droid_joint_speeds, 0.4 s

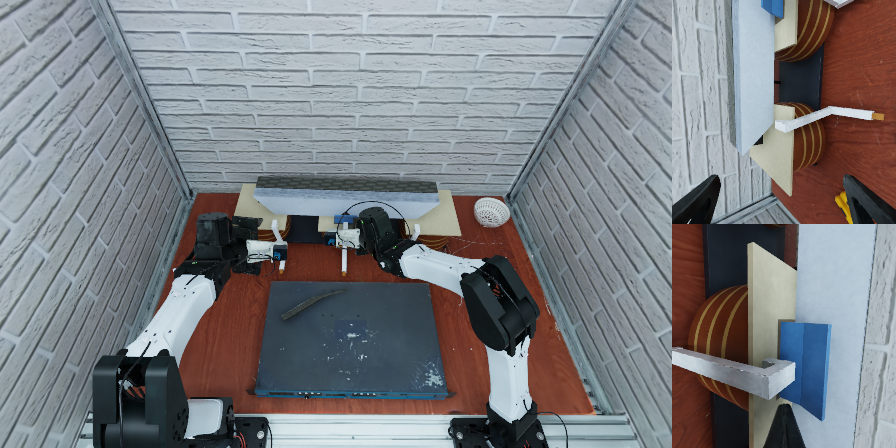R joints 36 118 81 5 14 -72, 492 -3 129, 81 28 -52, 53 1 84, 0. L joints 0 77 53 -13 18 91, 395 250 198, 77 -31 -56, -59 1 -81, 91. Camera -118 64 890, 63 -1 -78, 0 -100 1

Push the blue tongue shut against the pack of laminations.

[0.00, 0.03, 0.03, -0.01, 0.00, 0.01, 1.00, 0.03, -0.04, 0.00, -0.07, 0.04, 0.02, 0.01]
